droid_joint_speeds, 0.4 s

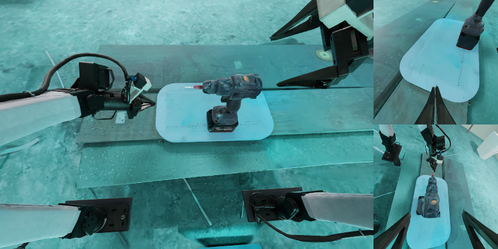R joints 2 92 115 -91 -46 -88, 298 -178 518, 23 74 -63, 94 1 35, 91. L joints -8 99 57 -13 48 44, 375 134 268, 29 -78 -55, -93 -36 3, 0. Camera 87 23 685, 42 -4 -91, -5 -100 2

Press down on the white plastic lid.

[-0.02, 0.04, 0.00, -0.01, 0.06, 0.00, 0.00, 0.00, 0.01, 0.01, -0.01, -0.01, 0.00, 1.00]
